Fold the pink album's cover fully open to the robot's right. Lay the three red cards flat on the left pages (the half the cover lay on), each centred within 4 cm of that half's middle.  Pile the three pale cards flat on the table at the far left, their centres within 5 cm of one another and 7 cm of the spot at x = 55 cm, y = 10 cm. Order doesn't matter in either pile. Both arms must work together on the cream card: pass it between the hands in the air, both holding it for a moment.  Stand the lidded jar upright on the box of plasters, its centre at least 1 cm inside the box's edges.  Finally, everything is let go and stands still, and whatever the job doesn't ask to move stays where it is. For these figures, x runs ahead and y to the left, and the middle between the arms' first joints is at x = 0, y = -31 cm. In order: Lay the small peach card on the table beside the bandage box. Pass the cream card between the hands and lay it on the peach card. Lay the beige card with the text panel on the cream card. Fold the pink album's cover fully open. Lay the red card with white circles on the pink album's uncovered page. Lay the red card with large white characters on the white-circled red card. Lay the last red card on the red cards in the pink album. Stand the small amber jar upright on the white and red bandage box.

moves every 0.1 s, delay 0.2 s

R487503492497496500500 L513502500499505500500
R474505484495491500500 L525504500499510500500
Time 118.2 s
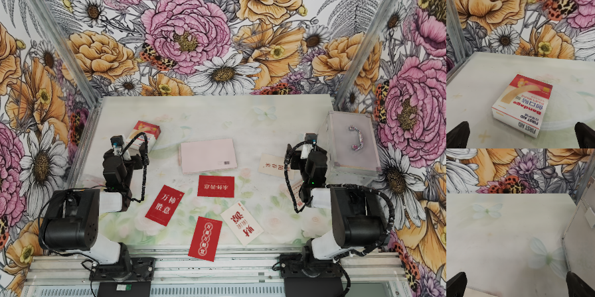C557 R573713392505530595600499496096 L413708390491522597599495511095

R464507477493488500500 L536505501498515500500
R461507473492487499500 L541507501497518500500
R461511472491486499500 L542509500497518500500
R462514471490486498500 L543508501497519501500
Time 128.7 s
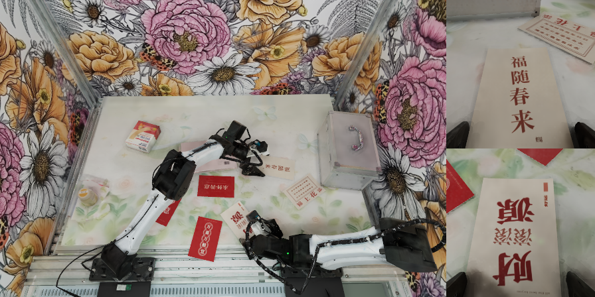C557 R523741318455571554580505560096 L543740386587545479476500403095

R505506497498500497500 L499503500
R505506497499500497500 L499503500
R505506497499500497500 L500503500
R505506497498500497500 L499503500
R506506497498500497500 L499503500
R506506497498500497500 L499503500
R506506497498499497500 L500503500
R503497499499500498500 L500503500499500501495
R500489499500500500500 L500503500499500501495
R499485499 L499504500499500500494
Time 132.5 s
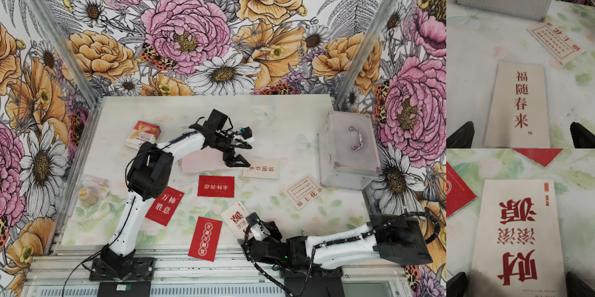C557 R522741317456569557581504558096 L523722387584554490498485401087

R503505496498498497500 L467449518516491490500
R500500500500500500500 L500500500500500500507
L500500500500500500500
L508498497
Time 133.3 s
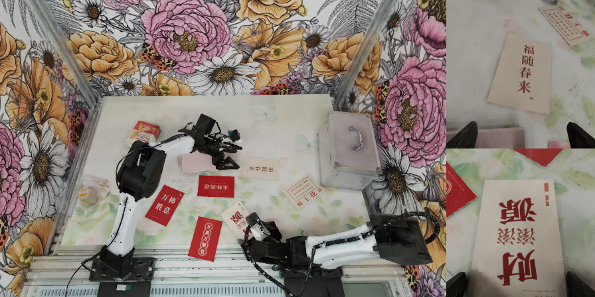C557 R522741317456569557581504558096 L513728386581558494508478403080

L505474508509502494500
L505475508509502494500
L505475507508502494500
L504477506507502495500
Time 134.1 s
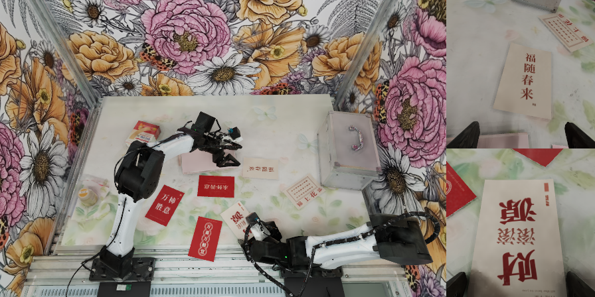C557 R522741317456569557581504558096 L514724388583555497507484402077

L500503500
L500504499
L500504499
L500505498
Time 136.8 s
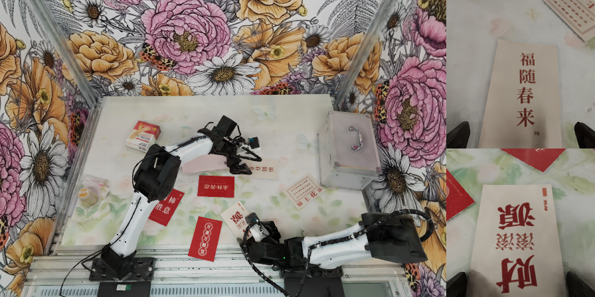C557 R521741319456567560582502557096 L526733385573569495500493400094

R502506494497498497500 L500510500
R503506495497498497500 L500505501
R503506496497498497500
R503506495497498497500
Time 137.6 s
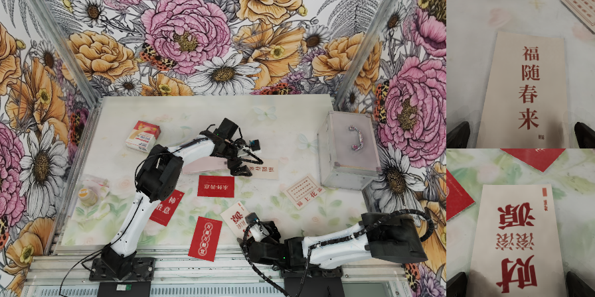C557 R521741319456567560582502557096 L527737385571571496501494400094

R502506495497498497500 L499501498
R503506495497498497500
R503506495497498497500
R503506495497498497500
R503506495497498497500
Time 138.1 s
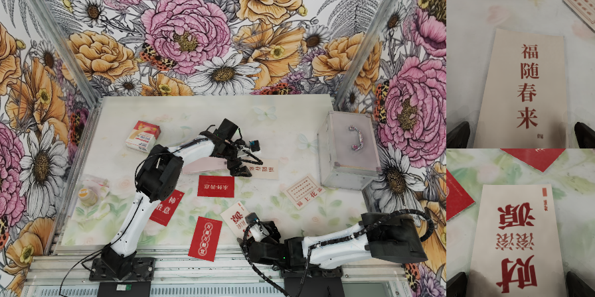C557 R521741319456567560582502557096 L526737385571571496501493400094

R502506495497498497500
R503506495497498497495 L500500500499501500500
R503506495497498497495 L500501500
R503506495497498497494 L500505499498501500500
R502506494497498498494 L500509499497501500500
R502506494497498498494 L500507497
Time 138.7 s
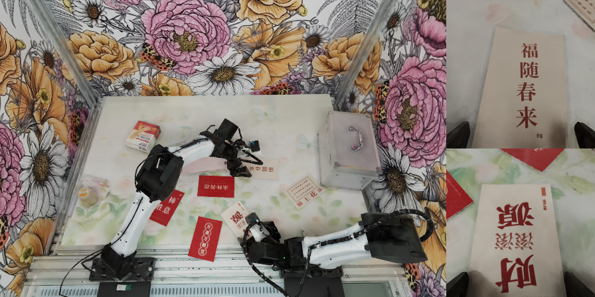C557 R521742319457567561582502557091 L526738385570571495501493400094

R502506495497498498494 L501502495
R502507495497498498495 L501502493
R503507495497498497507 L500502492
R501499497496497498500 L500502490
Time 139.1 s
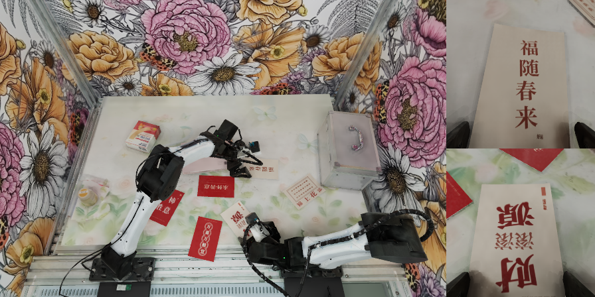C557 R521742319457567561582502557090 L526739385570571495501492400094

R499492499495496499500 L499502489
R498493498495495498500 L498502489497501502500
R498489498497496497500 L498502489497501502500
R497485498500496497500 L497502489497501503500
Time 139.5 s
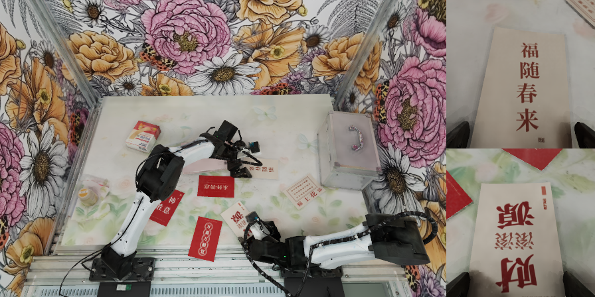C557 R522741319456569558582504557090 L527739385572570496500493400094

R495480501502498499500 L497502489497501503500
R496479502503499500500 L497502489497501503500
R495478504504499501500 L498501490497501502500
R493478506505500502500 L498501491497500502500
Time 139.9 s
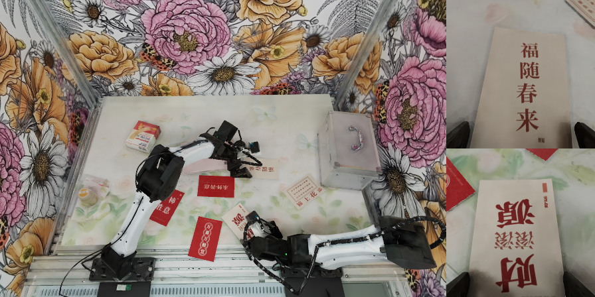C557 R523741317458574553581504559090 L527739385572569496500494400094

R492480506505500503500 L498503494500502502500
R491482506505500503500 L497506496502503502500
R489482506505500504500 L497508498504504502500
R489481507505500504500 L497509499506505501500
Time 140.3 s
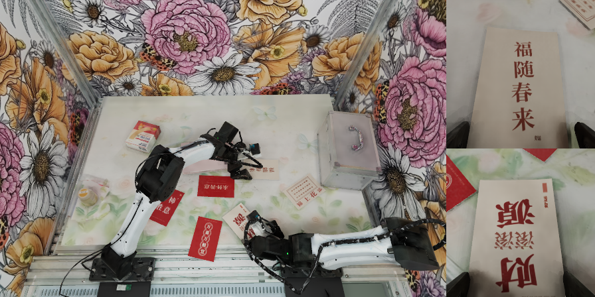C557 R524739316458575552580504559090 L527739382571570494499493400094

R488481507506500505500 L497509500505504501500
R490483507505500504500 L498508500503503501500
R495490506505501502500 L498507500
R497494504503501501500 L498507501
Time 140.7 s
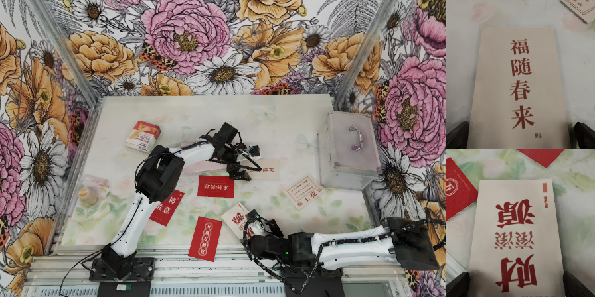C557 R522737317457574552580504560090 L526740382571570494495497400094

R498496503 L498507501
R498497502 L499507501
R498498500 L499507501
L499506501
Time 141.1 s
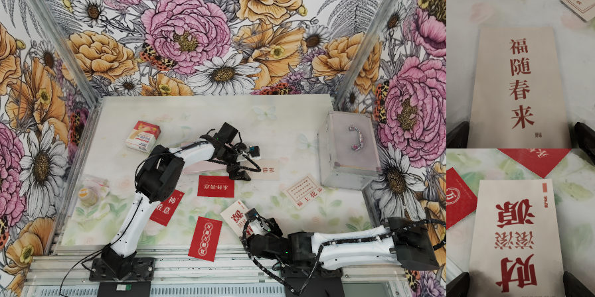C557 R522735318457572555580503560090 L526740382571570494494498400094

L499506501
L499506501
L499506501
L499505501
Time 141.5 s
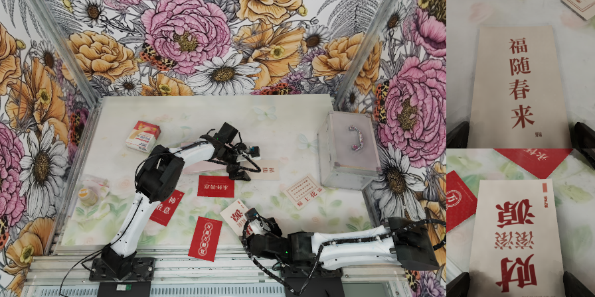C557 R521735318457571555580503559090 L526740382571570494493498400094

L499505501
L499505501
L500497500
L500488500499500500500
L500483500
L500479500
L501478502
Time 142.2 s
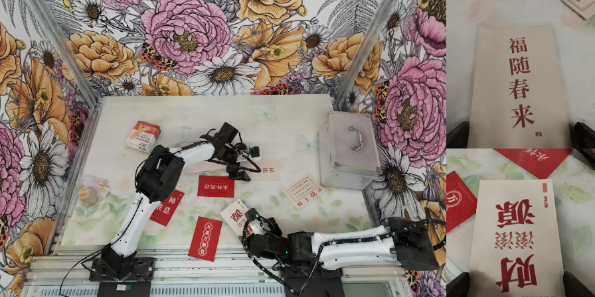C557 R521734318457571555580503559090 L526740382570571494493498400094

L502477503
L504477506501496497500
L506477509500491496500
L506480510499489495500
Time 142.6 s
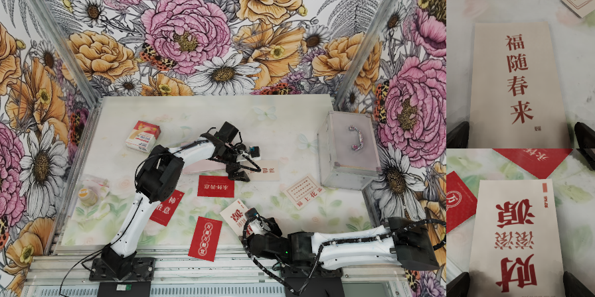C557 R521734318457571555581503559090 L525739381568573492493495400094

L505484510499489496500
L504487510500490496500
L503487509501492497500
L501487508502494497500
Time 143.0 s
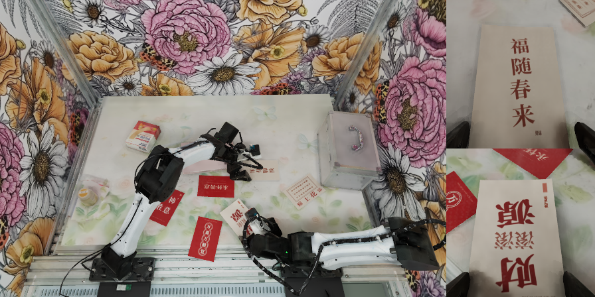C557 R521734318457571555581503559090 L526739381569572493499492400095

L500487507502495498500
L500487506502496499500
L499487506502496499500
L499487505502497499500
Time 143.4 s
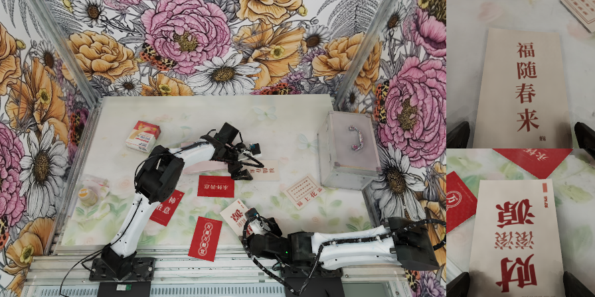C557 R521734318457571555581503559090 L527739382571570496503492400095

L499487505502497499500
L499487505502497499500
L498491501501494500500
L498494498500493500500
L498495498499493500500
L497495496498494501500
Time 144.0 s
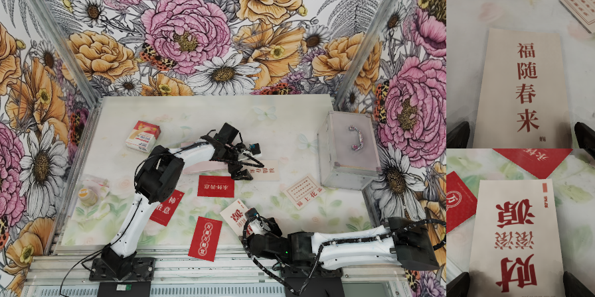C557 R521734318457571555581503559090 L527739382571570497504492400095

L497496494497495501500
L497496493497496502500
L496497492497496502500
L496499492499499502500
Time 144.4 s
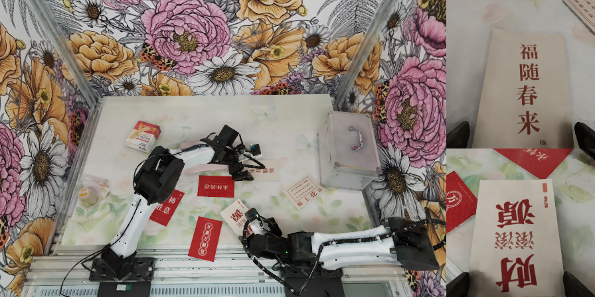C557 R521734318456571555581503559090 L528739382572570500507494400095

L495501492501501502500
L495503492503503503500
L494505492504505503500
L495505492503504503500
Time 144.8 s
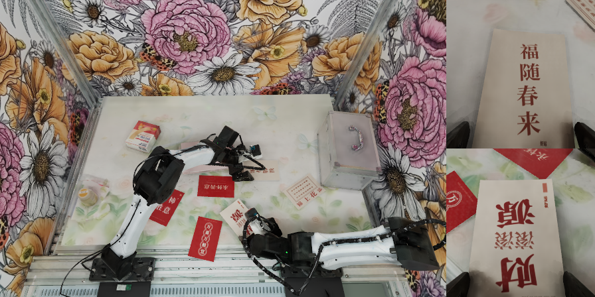C557 R521734318456571555580503559090 L528740382572570502507496400095

L495504493501502503500
L495503493501502503500
L495503493500502503500
L495503493500502503500
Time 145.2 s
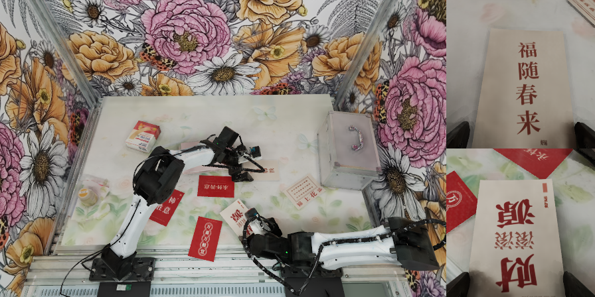C557 R521734318456571555580503559090 L527740382572570502505499400095

L495503493500502503500
L495503493500502503500
L495503493500502503500
L495502491
L495500489499502503500
L495501488499502503500
L495503487499501503500
L495504487499501503500
L495505489500501503500
L495505490500501503500
L496505490499502503500
L496505490499502503500
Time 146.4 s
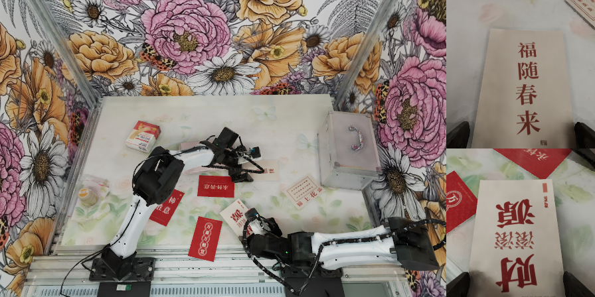C557 R521734318456571555580503559090 L527740381572569503504499400095

L496505490499501503500
L495505490499501503500
L495505490499501503500
L496505490499501503500
L496504490498501503500
L496505490498501503500
